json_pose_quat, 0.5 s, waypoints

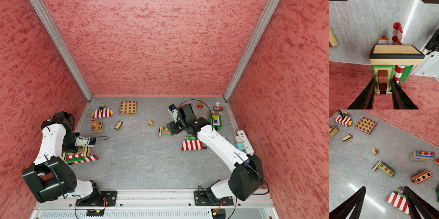R 342 -104 193, 55 33 -77, 54 -84 3, 80. L 212 434 142, -3 16 -99, -99 -17 0, 31. Camera -122 -36 893, 63 -1 -77, -1 -100 1
{"right": {"position": [0.342, -0.104, 0.193], "rotation": [0.083, -0.899, -0.272, -0.332], "gripper": 0.080}, "left": {"position": [0.212, 0.434, 0.142], "rotation": [0.053, -0.761, 0.644, 0.062], "gripper": 0.031}}

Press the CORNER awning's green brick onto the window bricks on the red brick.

{"right": {"gripper": 0.081}, "left": {"position": [0.210, 0.434, 0.144], "rotation": [0.052, -0.761, 0.644, 0.061], "gripper": 0.018}}
